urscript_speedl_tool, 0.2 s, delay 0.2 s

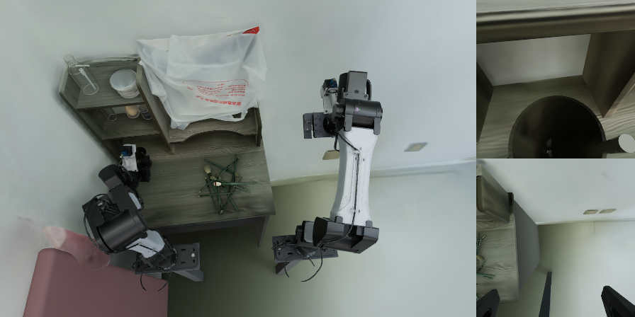R 229 661 445, -3 88 47, 100 1 5, 94. L -373 883 469, 4 37 93, 100 2 -5, 45. Camera 965, -2 88 47, 100 2 0

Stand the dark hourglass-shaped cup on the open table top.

speedl(in_tool([0.000, 0.000, 0.000, 0.00, 0.00, 0.00]), a=5) # right
rq_move(0) # right
speedl(in_tool([-0.006, 0.041, -0.015, -0.21, 0.02, 0.10]), a=5) # left
rq_move(151) # left
